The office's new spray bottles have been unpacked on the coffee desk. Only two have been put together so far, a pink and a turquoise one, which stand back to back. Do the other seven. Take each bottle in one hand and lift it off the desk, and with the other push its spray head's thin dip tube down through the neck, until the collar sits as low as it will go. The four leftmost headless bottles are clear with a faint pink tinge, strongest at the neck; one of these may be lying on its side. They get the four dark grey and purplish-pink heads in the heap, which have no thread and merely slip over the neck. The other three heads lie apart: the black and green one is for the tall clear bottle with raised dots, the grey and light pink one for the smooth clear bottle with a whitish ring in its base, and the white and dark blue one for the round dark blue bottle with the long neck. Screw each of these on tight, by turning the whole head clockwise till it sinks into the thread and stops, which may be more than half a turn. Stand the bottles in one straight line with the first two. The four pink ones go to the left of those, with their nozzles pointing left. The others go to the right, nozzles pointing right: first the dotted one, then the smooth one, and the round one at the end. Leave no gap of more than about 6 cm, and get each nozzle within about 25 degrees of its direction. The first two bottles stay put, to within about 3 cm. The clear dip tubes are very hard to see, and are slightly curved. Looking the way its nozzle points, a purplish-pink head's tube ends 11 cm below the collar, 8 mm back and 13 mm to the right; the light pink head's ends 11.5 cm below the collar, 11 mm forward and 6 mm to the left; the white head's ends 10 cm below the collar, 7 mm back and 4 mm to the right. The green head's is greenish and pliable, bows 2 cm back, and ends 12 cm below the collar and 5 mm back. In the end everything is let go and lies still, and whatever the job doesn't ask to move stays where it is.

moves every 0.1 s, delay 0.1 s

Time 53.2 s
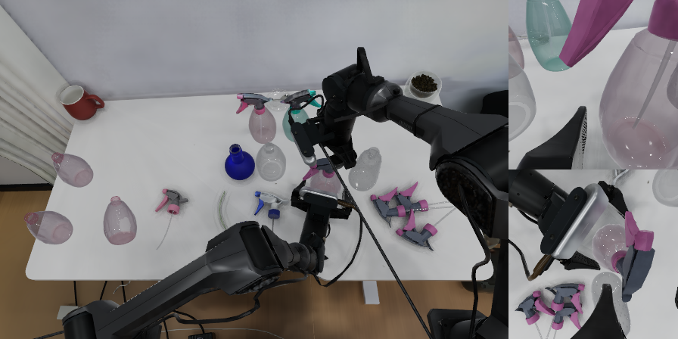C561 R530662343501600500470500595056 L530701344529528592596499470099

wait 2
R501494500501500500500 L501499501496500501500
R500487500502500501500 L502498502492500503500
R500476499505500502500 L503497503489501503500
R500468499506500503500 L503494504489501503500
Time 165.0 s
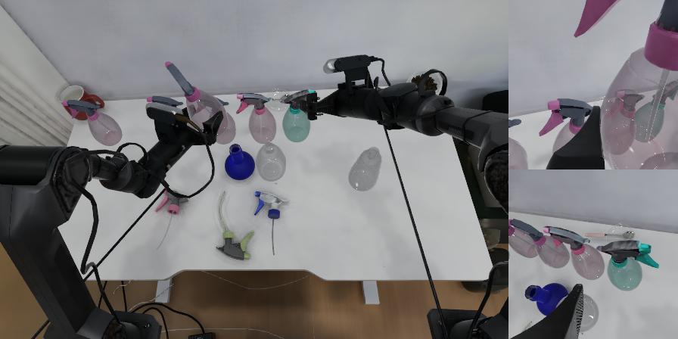C561 R527650371457565562590528533099 L458651372548519585587479456076

R499487500502512501500 L468530500493491505490
R500488498503512500500 L466531500493491506490
R500490497503513499500 L461534500493489507490
R499488499503511500500 L469531499493491505490
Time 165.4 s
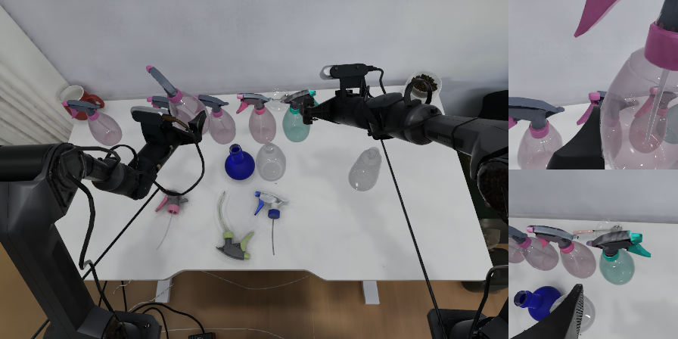C561 R527653369467568565595525521099 L446654375536522591593482467076

R500488498504512501500 L469531499493491505490
R502489497504513501500 L467531499493491505490
R503490495504515500500 L461533501493490506490
R501487498505511500500 L470529500493492505490
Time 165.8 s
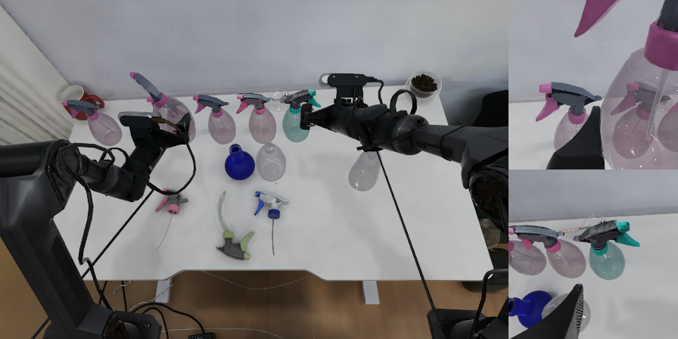C561 R528656367478570568597523508099 L434659377524525594597486479076

R502487497505510499500 L470529501493492505490
R504488495505513500500 L468531501493491505490
R506490492505514499500 L463533502493490505490
R504489495505512500500 L470530500493492504490
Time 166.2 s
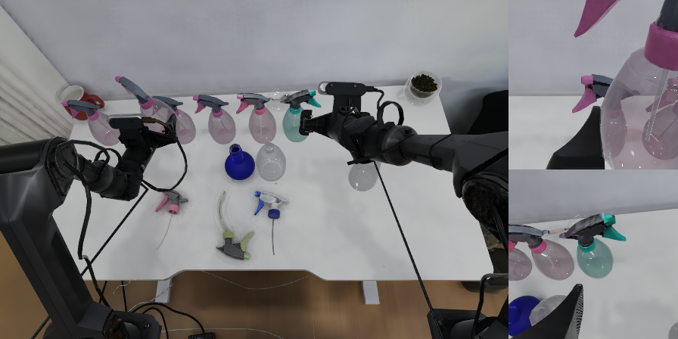C561 R530658364489570571598517498099 L423663379512527595599490490076

R505489494505512500500 L471531501493492503490
R507490492506513499500 L470533503493492504490
R509493489506514498500 L465536504493491504490
R506492493505511499500 L473533501493493503490
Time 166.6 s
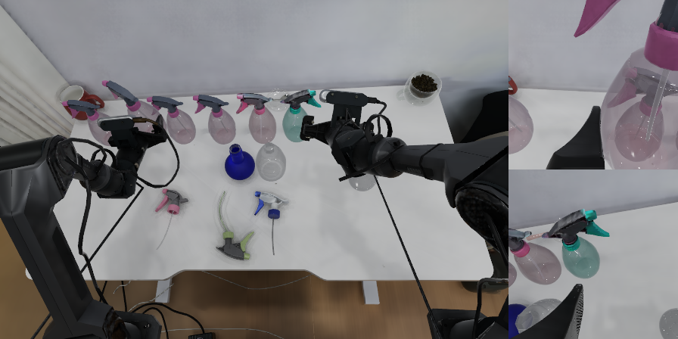C561 R533659360501568573598513486099 L412668382501529596600494501076

R508492492506511499500 L474534503493493503490
R510493490506512498500 L474537506494493503490
R512495487507514497500 L470540510494492503490
R508494491506511498500 L478536505494494502490
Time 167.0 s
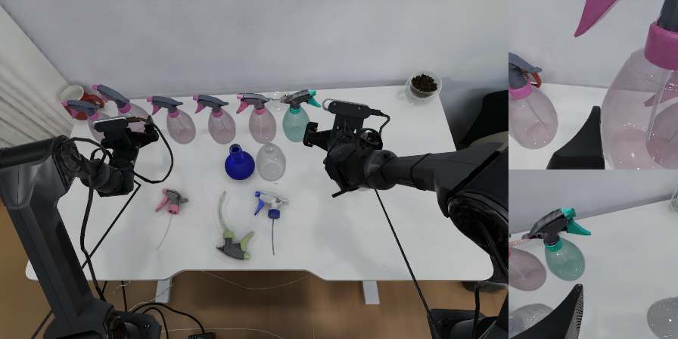C561 R536660356513565575597509476099 L402674386491529595599497511076

R510493490507511498500 L483537509494495501490
R512493489508511497500 L487540515495495501490
R514493486509513496500 L487544521496495501490
R509492491507510498500 L492538513495497501490
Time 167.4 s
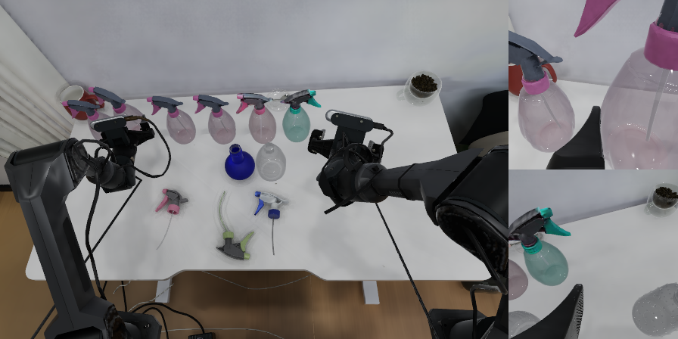C561 R540662352524560576594505466099 L394681392482528594598499519076

R512494488509510497500 L500540513496499500490
R515495487510511496500 L506540514496500499490
R516496486511511496500 L509539514496500499490
R514498490510509497500 L510535507495501499490
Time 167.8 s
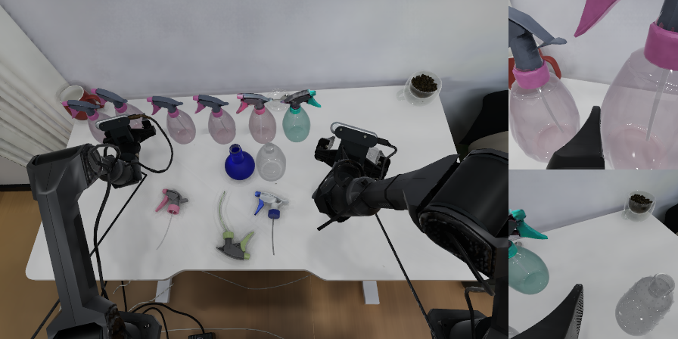C561 R545663347536553577590501457099 L392688399478527594597499523076

R512500493508508498500 L509529500495502500490
R510501496507506499500 L507525496495502500490
R507499497507505499500 L507523495495502500490
R504498498506504500500 L507521495495502500490
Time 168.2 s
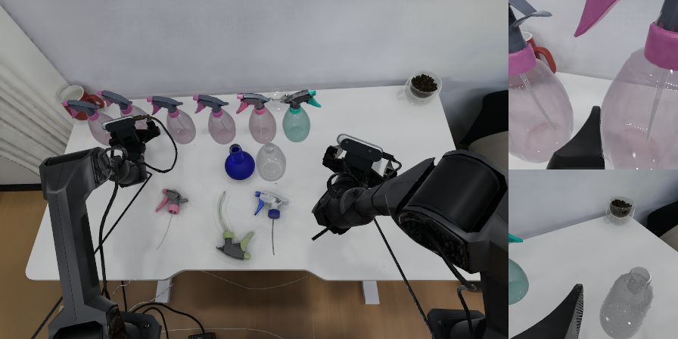C561 R550667343545547576586499450099 L392693401478527594597498524076

R502496499506503500500 L507520496495502500490
R502496500505502500500 L507520496496502500490
R500494501505502500500 L507519495496502500490
R499495502504501500500 L507519495495502500490
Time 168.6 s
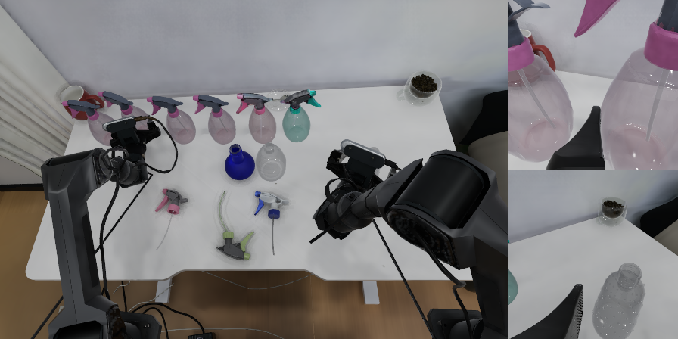C561 R553669342548545575585499447099 L392694401477527594597498524076

R499496502504501501500 L507518495495502500490
R498495502504501501500 L507518495496502500490
R498493503504501501500 L507518495496502500490
R497492503504501501500 L506515496496502500490
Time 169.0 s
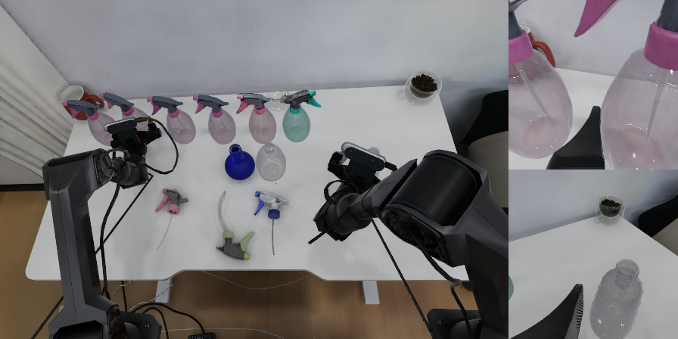C561 R553670342549545575584498446100 L392695400478528593597498524076

R497491503504501501500 L506511497497502500490
R496491503504500501500 L506509497497502500490
R496490503504500501500 L505509498497502500490
R496492503504500501500 L504507498
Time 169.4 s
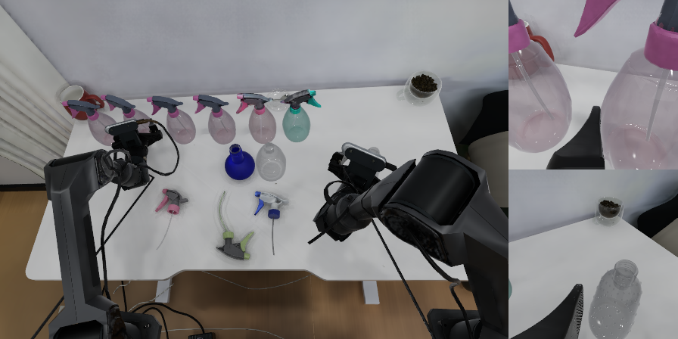C561 R554670342549544575584498446100 L393697400478529593597498524076

R496493503503500502500 L503505498
R496495503 L502502499
R497496502 L501501499
R498497501
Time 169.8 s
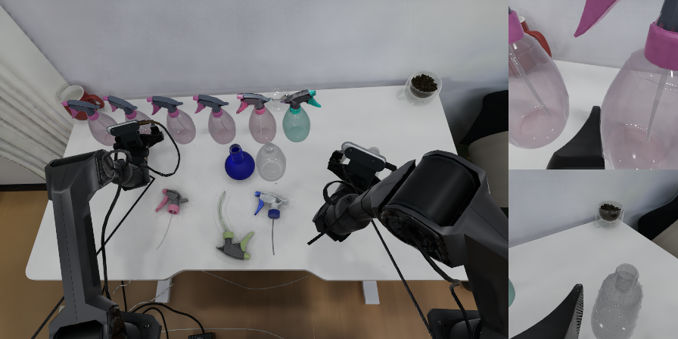C561 R553669342549542576584500446100 L394698400479530593597499523076

hold
hold
hold
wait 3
R500501500 L500500500500500500519
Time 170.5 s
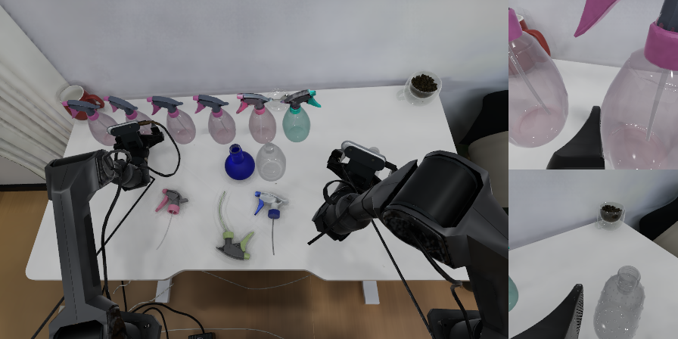C561 R553668342549542576584501446100 L394698399479531593597499522076

L499500500500500500519
R500502500 L500500499500500500515
R500503500
R500504500 L503496485
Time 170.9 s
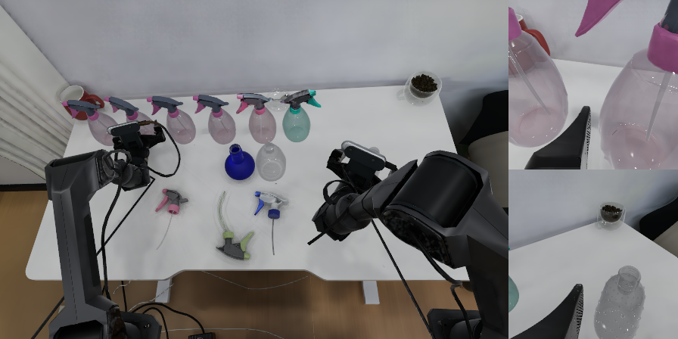C561 R553668342549542576584501446100 L394699399479531593598499522092

R500504499 L506491473
R500505499 L510483466501500501500
R500506499 L513476467501501502500
R500506499 L512476476501502502500
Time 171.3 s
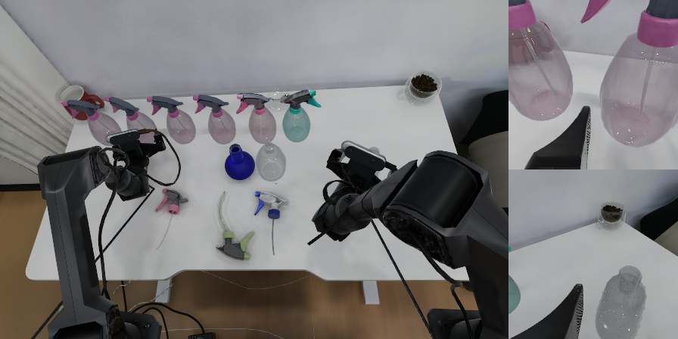C561 R552668342549542577584502446100 L396697389479534592598500522092

R500506499 L521474488499506505500
R500506499 L529472495496510508500
R501506499 L528476499495510508500
R501506499 L533483498492512509500
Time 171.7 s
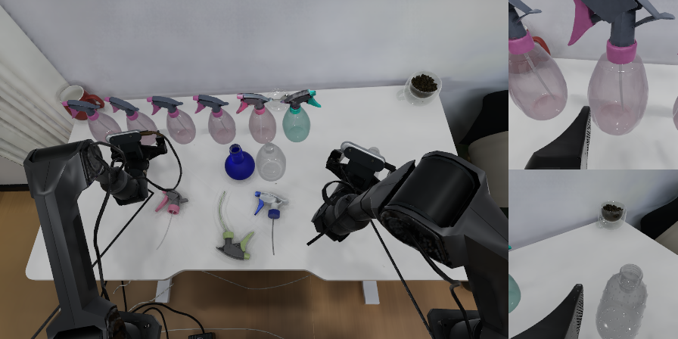C561 R552669342548542577584502446100 L402689385483535592599505516092

R501507499 L537489496490514511500
R501506499 L528495496492511509500
R501506499 L530496496492512510500
R501506499 L534496494491514511500
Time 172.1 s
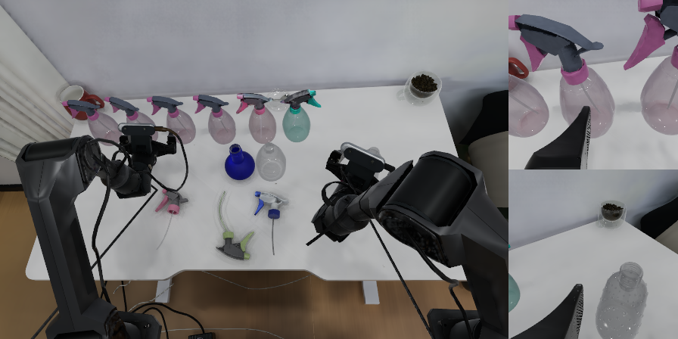C561 R552669342548542577584502446100 L412685384492541591599517501092

R500507499 L540496491490517513500
R500507499 L543496489489519514500
R501507499 L541497487490519514460
R501506499 L539499485490519514460
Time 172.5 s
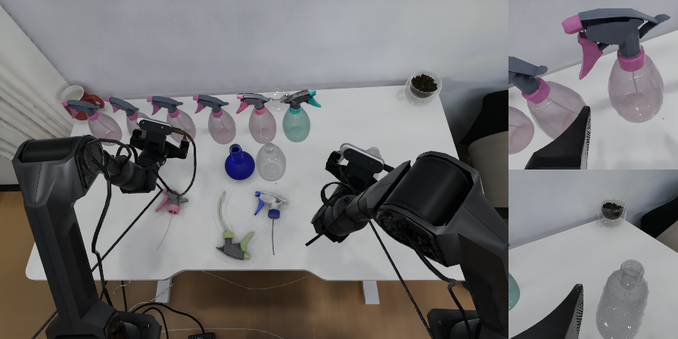C561 R552670342548542577584502446100 L424683381502550586594529480086

R501506499 L537500484491519515468
R501507499 L536500482491519515487
R501507499 L535500481491519515500
R501507499 L534500480492520514500
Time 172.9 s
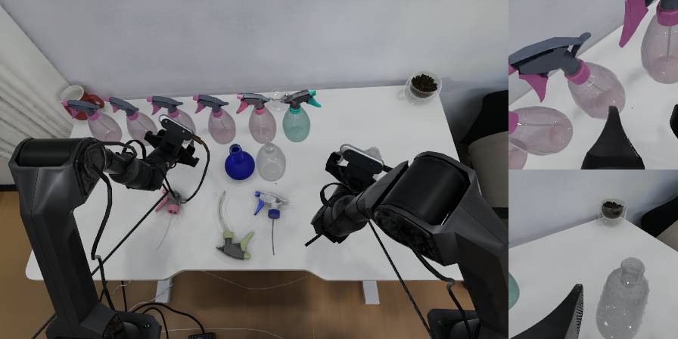C561 R552671342548542577584502446100 L437682375512560579581541457048

R501506499 L532501479492520514500
R501506499 L530501478492520515500
R501506499 L528502476493520515500
R501506499 L527502475493520515500
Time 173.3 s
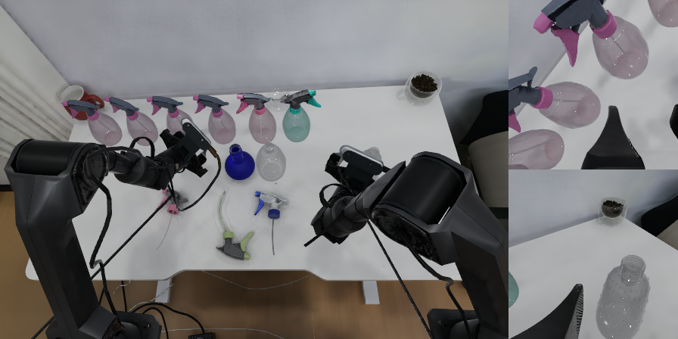C561 R552672342548542577584502446100 L447682369519568571561548437048

R501506500 L525502475494520514500
R501507500 L523502475494520514500
R501507499 L521501474494520515500
R501507499 L519502474494521515500
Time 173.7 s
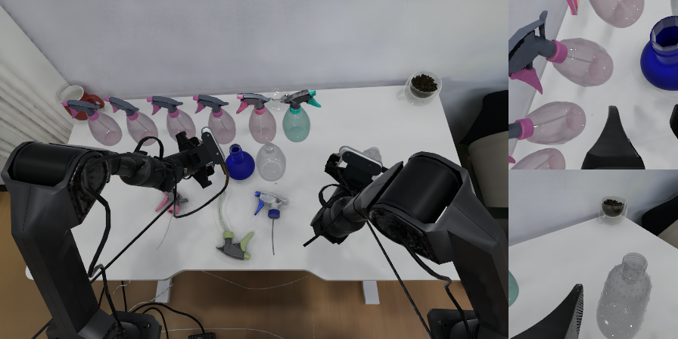C561 R552673342548542577584502446100 L455682361523575562537552423048

R501506499 L517502473495521515500
R501506499 L516502473495520515500
R502506499 L514502473495521515500
R502506499 L513502473495520515500
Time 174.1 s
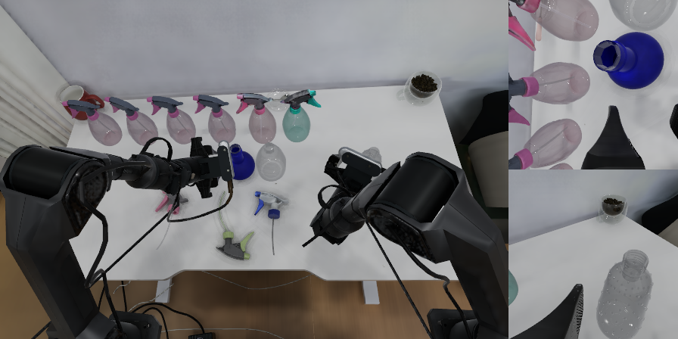C561 R552674342548542577584502446100 L461682352523582552507552415048

R502506499 L510502473495519514500
R502506499 L510503472495521514500
R502506499 L509503472495520513500
R502506499 L508502472495520513500
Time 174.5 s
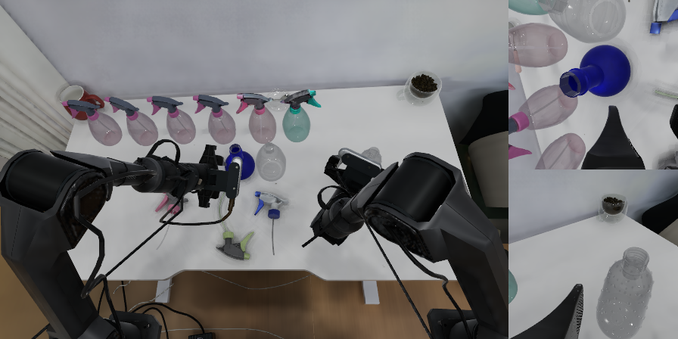C561 R552675342548542577584502446100 L465683344521587543479548414048

R502506500 L506502472495522514500
R502506500 L505502472495522514500
R502506500 L504503472495523513500
R502507499 L504503472495522513500
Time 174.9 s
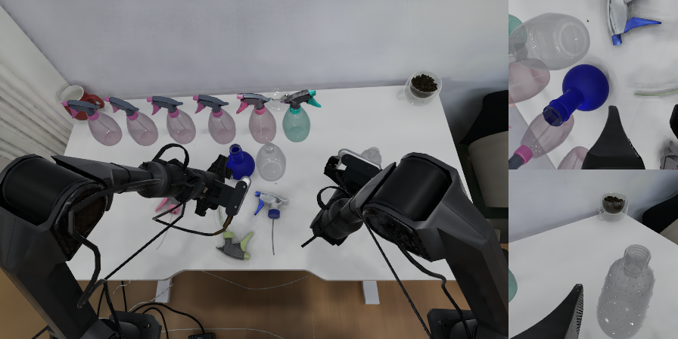C561 R552675342548542577584502446100 L467683335518592535452539422048

R502507499 L503503472495521512500
R503506499 L502503472495520512500
R503506500 L500504473495522512500
R502506500 L499504473495523512500
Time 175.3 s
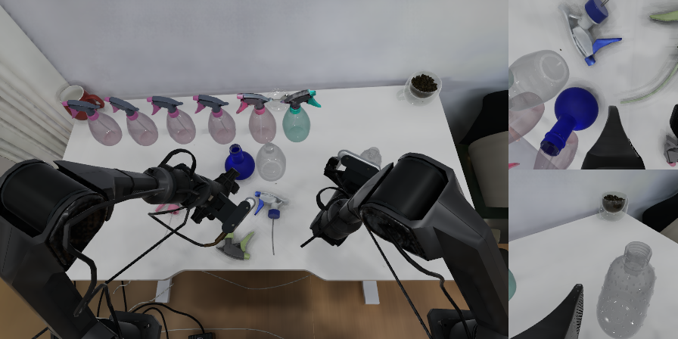C561 R552676342548543577584502446100 L468684327514595527430529435048

R503506500 L498505474495523512500
R503506500 L497505474495523512500
R504506500 L496506475495523512500
R503506500 L494507476495523513500
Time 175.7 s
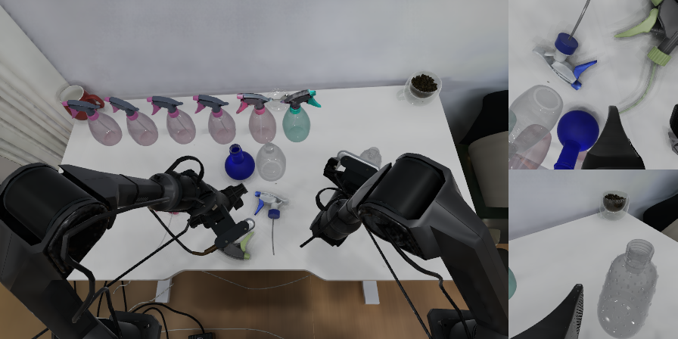C561 R551677342548542577584502446100 L469685319509597521413518454048

R504506500 L493510478496523513500
R504506500 L492512480496522512500
R504505500 L492511485497516509500
R503505500 L493513487496511507500
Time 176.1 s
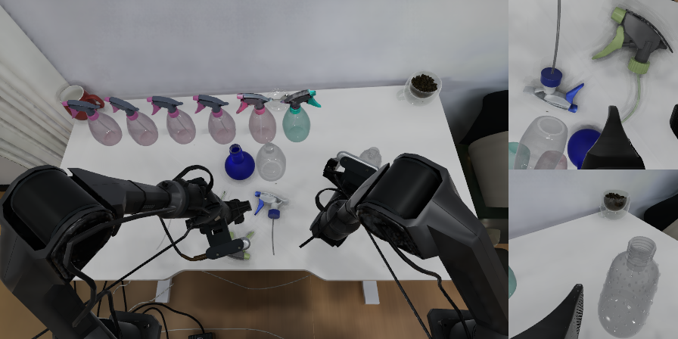C561 R551678342548543577584502447100 L468687314503598518403507477048

R504504500 L494513489497508506500
R504504500 L495514490497507505500
R504504500 L495513491497507504500
R503503500 L496513492497506503500
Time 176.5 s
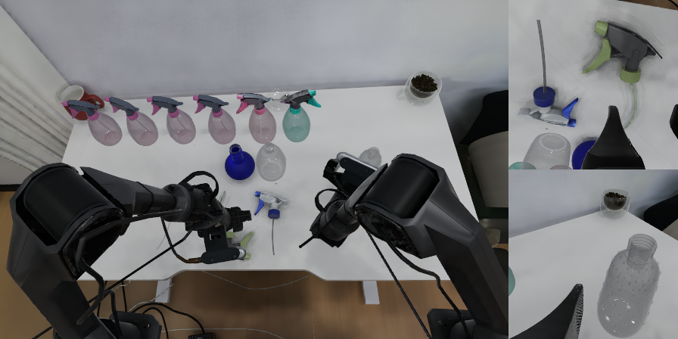C561 R551679342548542577584502447100 L466690311499599516401501487048

R502502500 L497512492497505503500
L498510493498504502500
L498508494498503502500
L498508494498502502500
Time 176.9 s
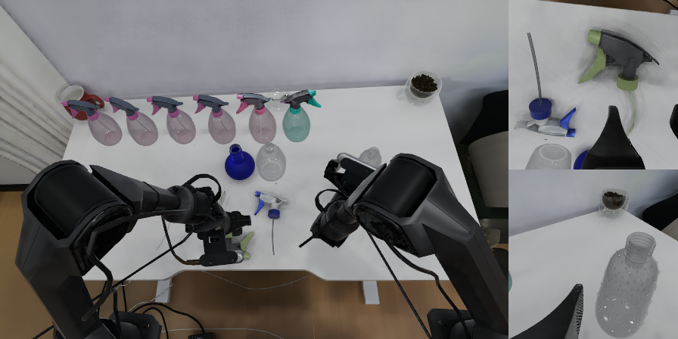C561 R552679342548542577584501446100 L465692310498599514400499492048

L498507495
L498505496
L499504496
L499504496
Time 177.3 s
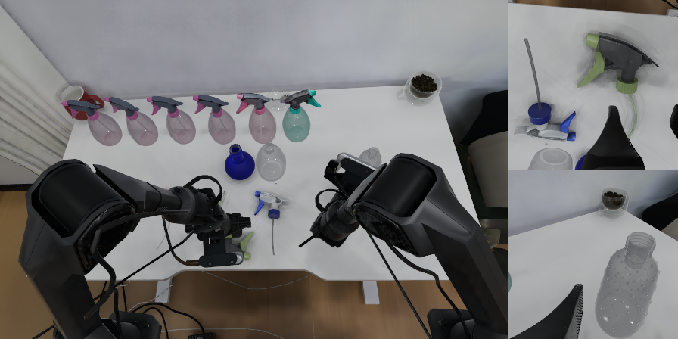C561 R552679342549542577584501446100 L465693309498599514400499494048

L499504496
L499503497
L499502498
hold
hold
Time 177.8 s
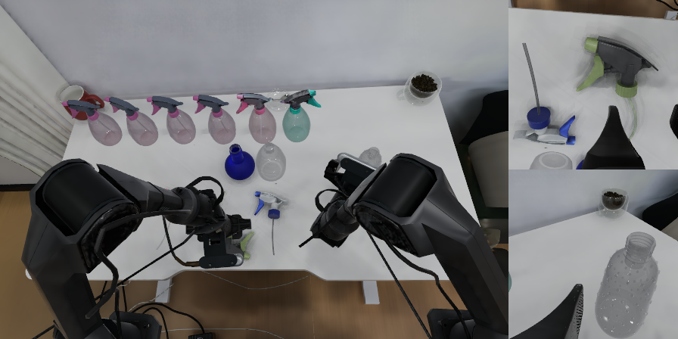C561 R552679342549542577584501446100 L465694309497599513400498494048

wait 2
R503507504 L500507501
R505514508 L500515502501501500500
R508525513 L501525505
R510532517 L501532507
R508526514 L501526507
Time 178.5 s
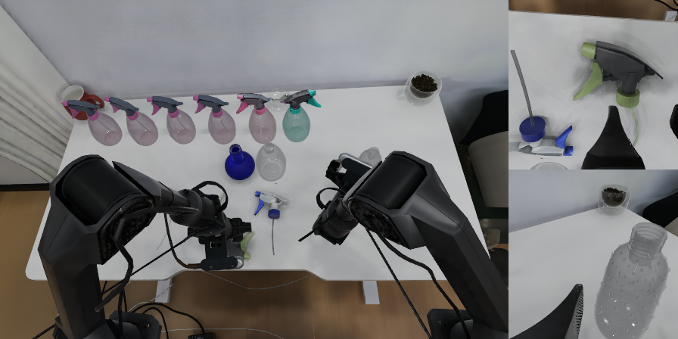C561 R554685345549542576584501446100 L464700308496599513400497495048

R507525513 L502522509
R506526514 L503521511
R505522512 L502518510
R504516508 L502513509
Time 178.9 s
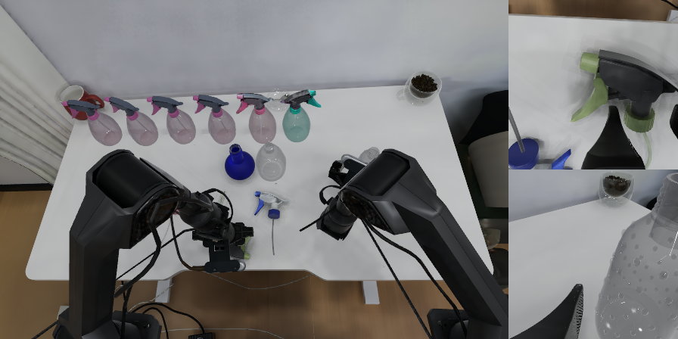C561 R557694349549542576584501446100 L465708309497599513400498496048

R502508504 L499510505
R500503502 L500503505
R500500501500499500460 L501500506501499499460
R500500500500500500460 L501499506501499499460
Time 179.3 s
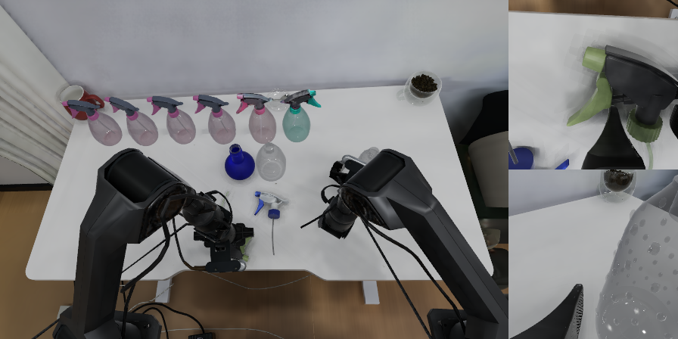C561 R558697351549543576584501446092 L465711310496599513400497496041

R500500500500500500460 L501499506501499499467
R500500500500500500460 L501499506501499499473
R500500500500500500460 L501499504501499499473
R500500500500500500460 L501500502501500499473
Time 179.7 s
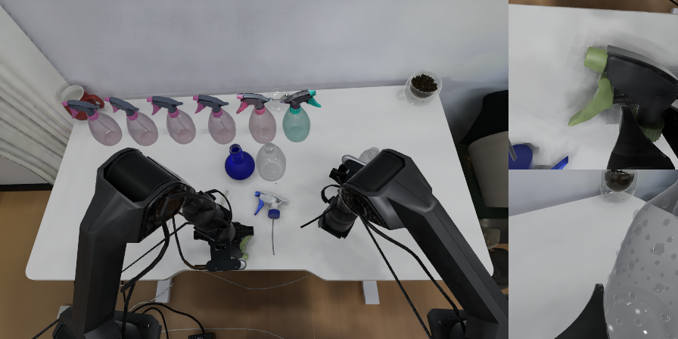C561 R558697351548542577584501446067 L465711311497599513400497495028

R500500500500500500460
R500492500 L500492500
R500484501 L499484499
R496473508501496500490 L498469507502496501490
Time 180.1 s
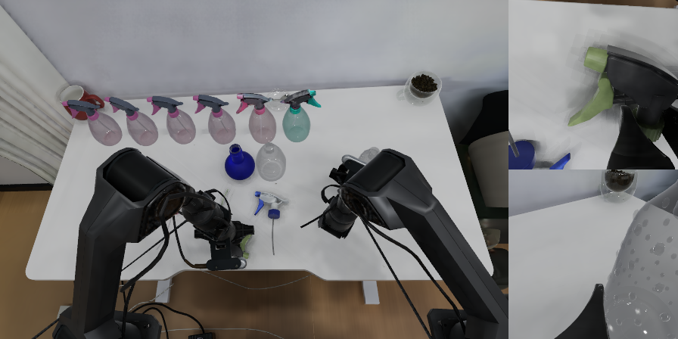C561 R558697351548542577584501446067 L465710311498599514400498496028

R493465515503492501490 L497457515505492501490
R490470519503488501490 L496457521506487502490
R487476521503486502490 L494461525507482502490
R489485516502489502490 L496473521505485502490
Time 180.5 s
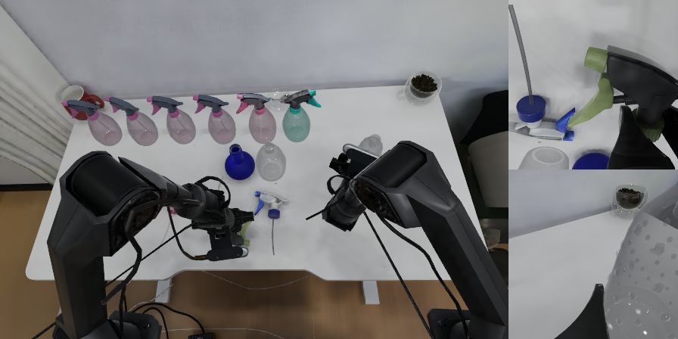C561 R556688356542540582588504453067 L466698317497598519401500487028

R487486516502488502490 L499476520504483499490
R485486517503486503490 L502476520502479498490
R483485518503484503490 L506474521501476495490
R482485518504483503490 L509474520500475494490
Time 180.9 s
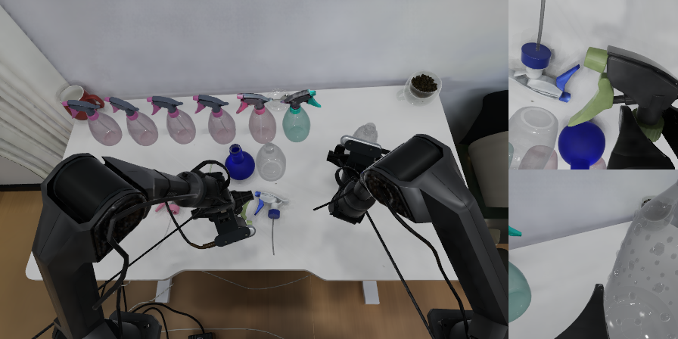C561 R553683362529537588594507466067 L467691325494597523406502467028

R481486515503483503490 L511477517498476492490
R480486513503483503490 L513478515497476492490
R480486511503483503490 L516479514496477490490
R480487510502483503490 L518479513496477489490
